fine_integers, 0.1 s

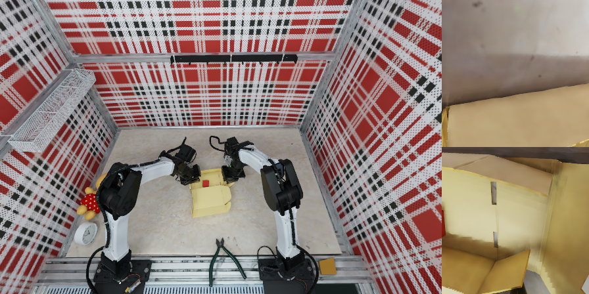R 355 -100 43, -5 28 -96, 20 -94 -28, 0. L 382 50 16, 19 -38 -91, 20 -89 41, 0. Camera -120 -68 875, 64 0 -77, -1 -100 -1
35463,-9975,4328,-28387,-2978,369,0,38245,4956,1553,27034,3342,1970,0

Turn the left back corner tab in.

38107,-8245,3347,-28664,-2847,506,0,38115,4959,659,27216,3310,1805,0
